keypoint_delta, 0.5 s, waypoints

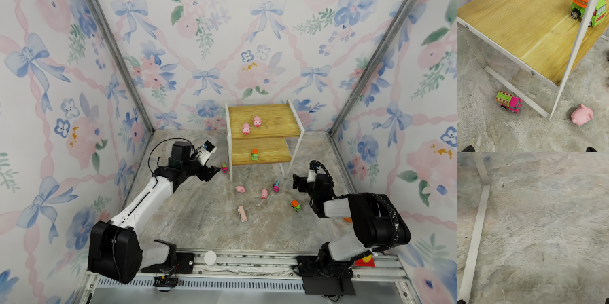R 369 807 498, -2 45 89, 100 3 1, 93. L -72 660 468, 61 56 56, 68 0 -73, 72. Camera 869, 0 78 63, 100 1 0

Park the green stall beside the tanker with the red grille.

R500500500500500500500500500 L464592563527471450563468486
